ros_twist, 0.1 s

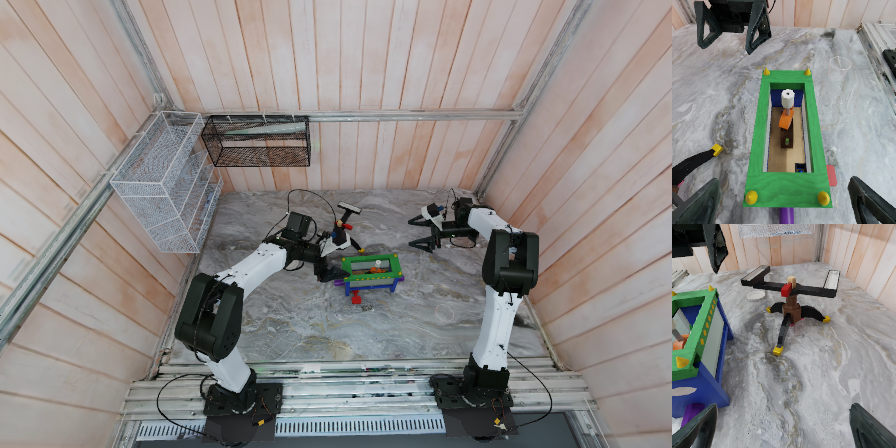R 452 -207 123, 15 94 -30, 99 -17 -4, 92. L 327 27 157, 6 -86 -50, -100 -7 1, 92. Camera -117 59 880, 63 -1 -78, -2 -100 0

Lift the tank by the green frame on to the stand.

right_twist: {linear: {x: 0.000, y: 0.000, z: 0.000}, angular: {x: 0.00, y: 0.00, z: 0.00}}
right_gripper: {position: 0.092}
left_twist: {linear: {x: 0.007, y: -0.048, z: -0.039}, angular: {x: 0.01, y: 0.01, z: 0.04}}
left_gripper: {position: 0.092}
